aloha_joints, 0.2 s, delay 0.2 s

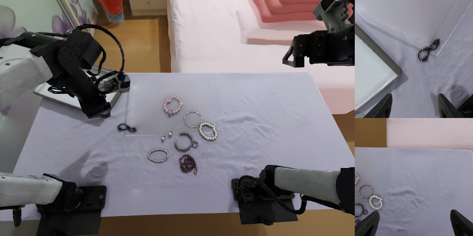R joints -12 77 99 -83 -5 -11, 281 -356 309, 50 -2 -87, 0 -100 2, 94. L joints -21 86 73 -72 3 43, 256 204 142, 8 -8 -99, -90 -44 -4, 59. Camera -32 -6 617, 45 -5 -89, -5 -100 3
[-0.367, 1.501, 1.276, -1.248, 0.045, 0.746, 0.63, -0.216, 1.345, 1.730, -1.444, -0.093, -0.193, 1.00]

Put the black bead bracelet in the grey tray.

[-0.499, 1.678, 1.153, -1.051, 0.000, 1.007, 0.57, -0.216, 1.345, 1.730, -1.444, -0.093, -0.193, 1.00]
